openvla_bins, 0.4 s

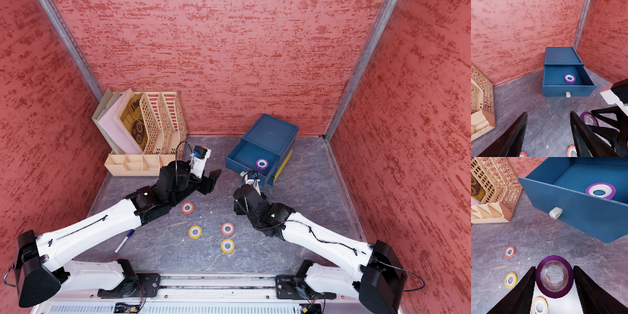R 34 146 786, -22 -15 96, 97 2 22, 53. L -83 38 724, 50 -38 78, 84 42 -34, 60. Camera 881, 0 -64 -77

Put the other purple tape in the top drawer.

129 61 101 111 121 169 117 128 128 128 128 128 128 175
